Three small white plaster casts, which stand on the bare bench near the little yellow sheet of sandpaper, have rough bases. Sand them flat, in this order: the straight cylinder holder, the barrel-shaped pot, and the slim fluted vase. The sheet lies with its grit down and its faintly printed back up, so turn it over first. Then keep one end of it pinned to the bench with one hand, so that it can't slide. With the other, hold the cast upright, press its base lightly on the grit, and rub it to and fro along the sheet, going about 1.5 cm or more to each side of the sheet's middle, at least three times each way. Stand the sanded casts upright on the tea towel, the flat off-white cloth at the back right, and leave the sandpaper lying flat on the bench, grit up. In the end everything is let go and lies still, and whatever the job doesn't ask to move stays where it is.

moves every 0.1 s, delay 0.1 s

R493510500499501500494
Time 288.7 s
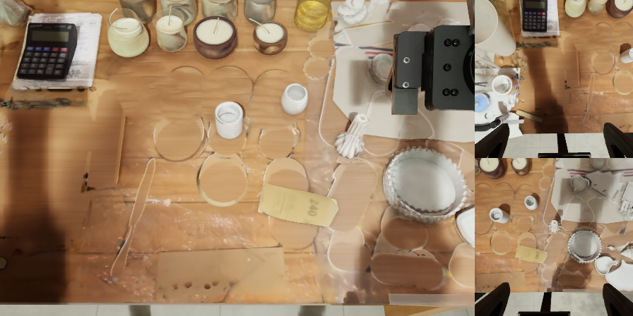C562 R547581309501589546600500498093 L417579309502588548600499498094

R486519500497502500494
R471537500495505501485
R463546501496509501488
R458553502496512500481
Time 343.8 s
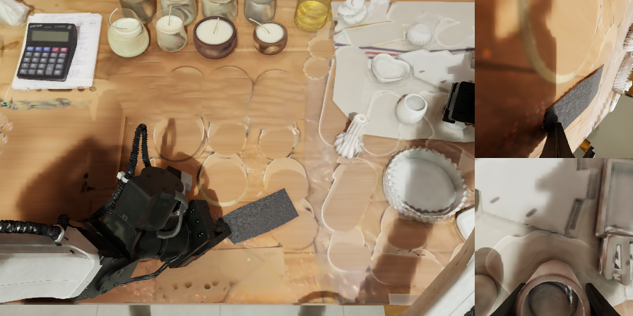C562 R601652351512588546596501473052 L492654294568569527564427526000

R500503498499501500488 L492512493495499505500
R500502498499500500488 L492512493495499505500
R501502498499500500494 L492512493495499505500
R500502498499500500494 L492512493495499505500
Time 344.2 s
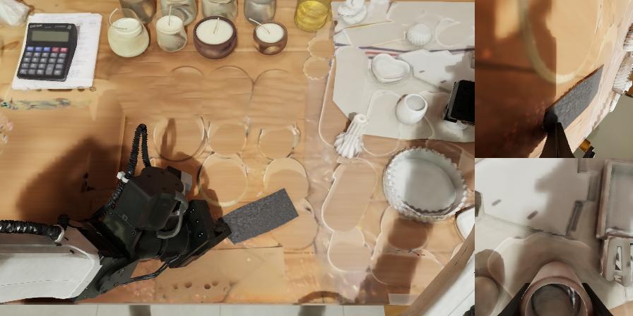C562 R601652351512588546596501473050 L492654294568569527564427526000

R501490498499500500494 L492512493495499505500
R500478498499500500504 L492512493495499505500
R500454498 L492512493495499505500
R499431499 L492512493495499505500
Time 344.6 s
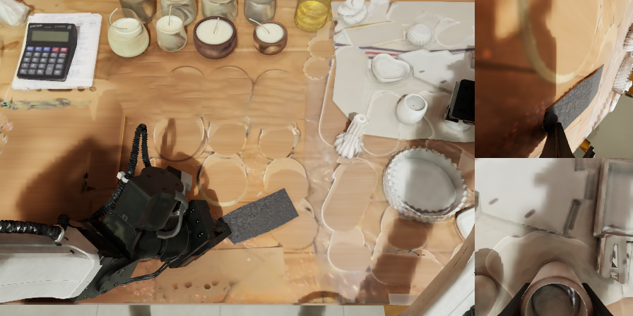C562 R602650350512589544596500472050 L492654294568569527564427526000

R488416493502497500500 L492512493495499505500
R475408485503495500500 L492512493495499505500
R451425470502490500500 L492512493495499505500
R433444464503485500500 L492512493495499505500
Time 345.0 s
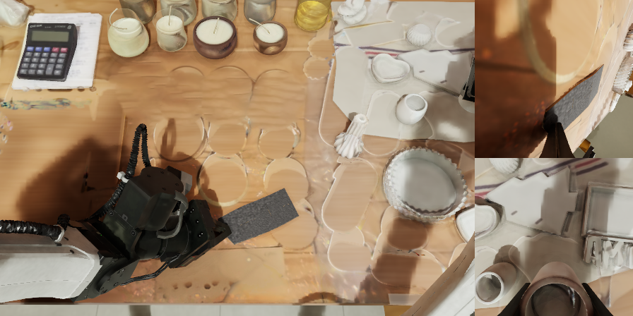C562 R599631349512589544596500474050 L492654294568569527564427526000

R420467457502482501500 L492512493495499505500
R417484454500480502500 L492512493495499505500
R420489457501480502500 L492512493495499505500
R422487459503480501500 L492512493495499505500
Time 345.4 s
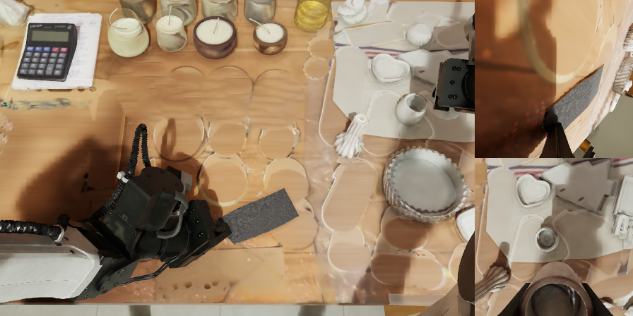C562 R574627336505590543599500489050 L492654294568569527564427526000

R422484460505480501500 L492512493495499505500
R423484460506480501500 L492512493495499505500
R425491460506480501500 L492512493495499505500
R427500459505481502500 L492512493495499505500
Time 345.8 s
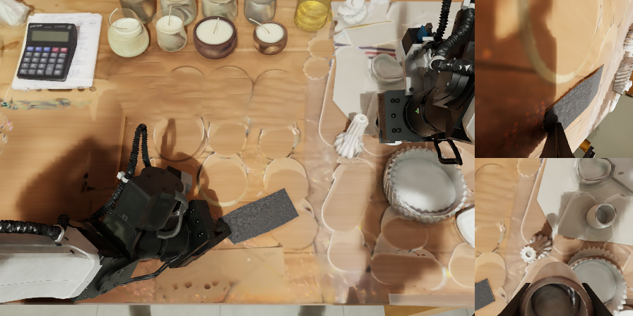C562 R549625325496590544599499510050 L492654294568569527564427526000

R430511460504482502500 L492512493495499505500
R433517463504484502500 L492512493495499505500
R437520467505486502500 L492512493495499505500
R438521470507487502500 L492512493495499505500
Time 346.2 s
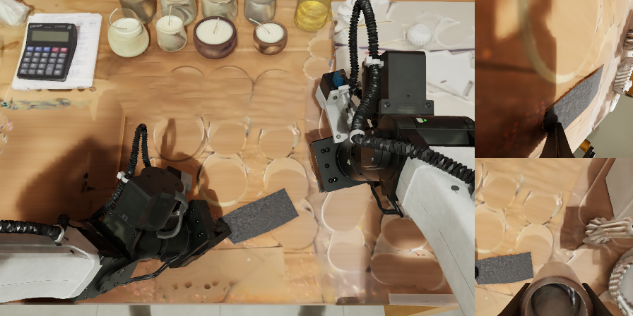C562 R524633310485591538594501533050 L492654294568569527564427526000

R449526477508491502500 L492512493495499505500
R459531485508494503500 L492512493495499505500
R478528497508499503500 L492512493495499505500
R490523507509502504500 L492512493495499505500
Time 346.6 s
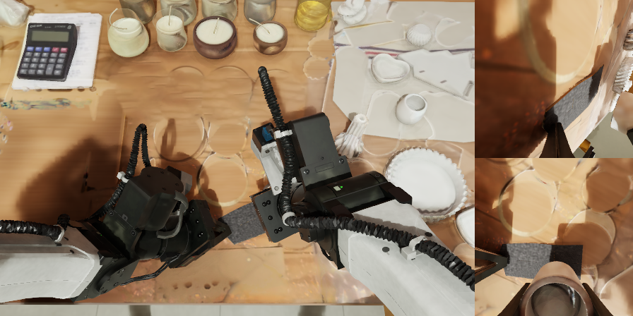C562 R509646300481592535589501545050 L492654294568569527564427526000

R497515513509503504500 L492512493495499505500
R500509513508502504500 L492512493495499505500
R499505512508501504500 L492512493495499505500
R500504509507500503500 L492512493495499505500
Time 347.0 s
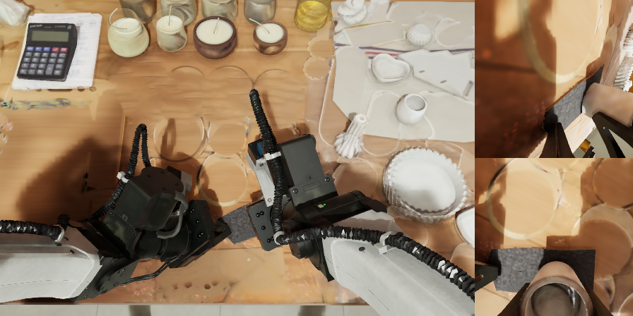C562 R509652303481590539590501543050 L492654294568569527564427526000

R500505504506500503500 L492512493495499505500
R502507500504500502500 L492512493495499505500
R503509496503500502500 L492512493495499505500
R505510493 L492512493495499505500
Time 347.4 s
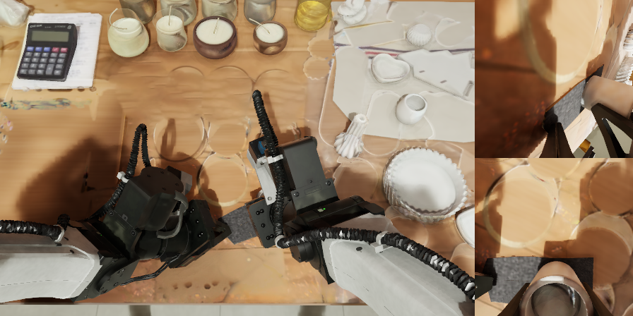C562 R508652304480588542590500543050 L492654294568569527564427526000

R505510493 L492512493495499505500
R505510492 L492512493495499505500
R505510492 L492512493495499505500
R505510492 L492512493495499505500
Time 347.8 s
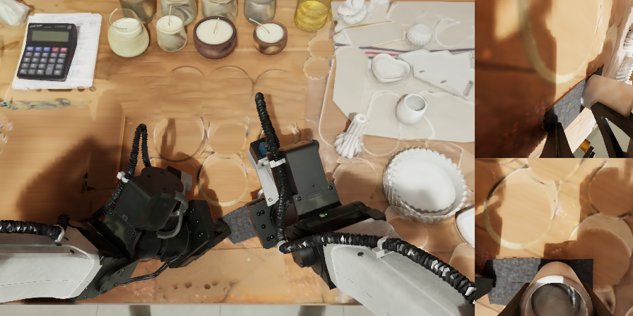C562 R508652304479587544590500543050 L492654294568569527564427526000

R505510492 L492512493495499505500
R505510492 L492512493495499505500
R505510492 L492512493495499505500
R505510492 L492512493495499505500
R505510492 L492512493495499505500
R505510492 L492512493495499505500
R505510492 L492512493495499505500
R505510492 L492512493495499505500
R505510492 L492512493495499505500
R500507489496500503500 L489516490494499506500
R496505486494501507500 L486519488492499508500
R485505481495501507500 L486519488493499508500
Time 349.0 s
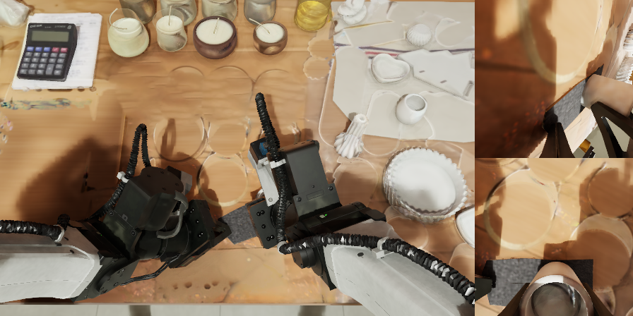C562 R508652304479587544591501542050 L492654294568569527564427526000

R475505475495501506500 L487519488493499508500
R471506473497500501500 L487519488493499508500
R472508472499499497500 L487519489493499507500
R493507482500502493500 L487519488493499507500
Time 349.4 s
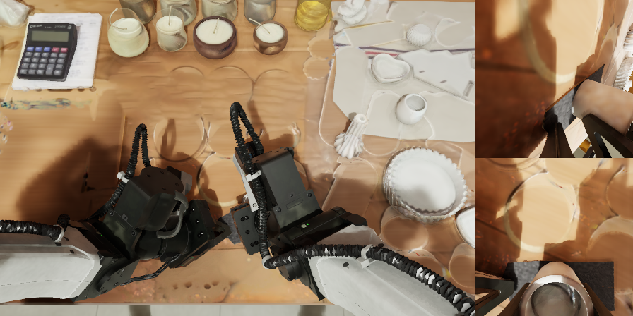C562 R498652300478587545590499544050 L492654294568569527564427526000

R512506492502503490500 L487519488493499507500
R530506502500503492500 L488518489493499507500
R542506508500502493500 L488517490493499507500
R547507509497502497500 L488517490493499507500
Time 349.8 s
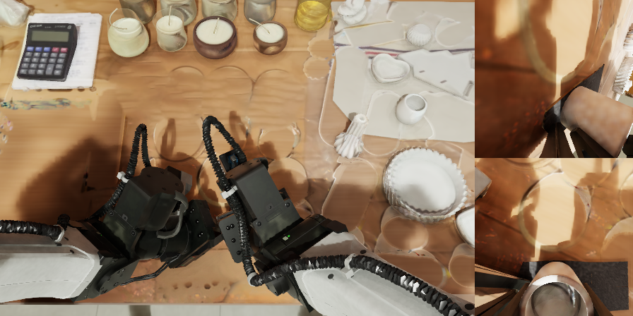C562 R501652302481586547591498541050 L492654294568569527564427526000

R543509505495499501500 L487518489493499507500
R519508493493495506500 L487519488493499507500
R497506484492492509500 L487519488493499507500
R475506474493492508500 L488518489493499507500
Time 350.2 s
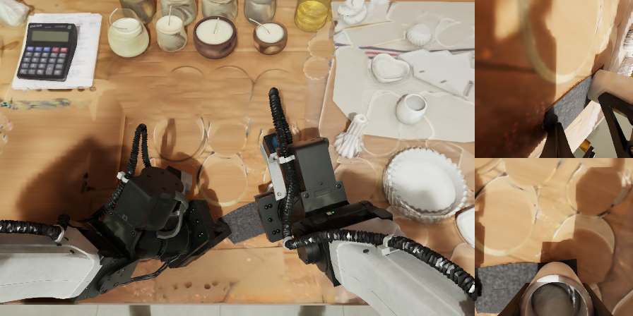C562 R512652306481587546593501536050 L492654294568569527564427526000

R463506468494493506500 L488517490493499507500
R460507466496494501500 L488517490493499507500
R467508468498498497500 L487518489493499507500
R492508480500502493500 L487519488493499507500
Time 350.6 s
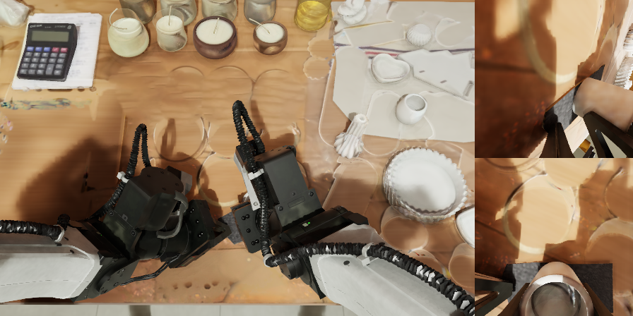C562 R498652300477586545589500545050 L492654294568569527564427526000

R513506491502504489500 L487519488493499507500
R533506502500505491500 L488518489493499507500
R545506507499503492500 L488517490493499507500
R549507509497502497500 L488517490493499507500
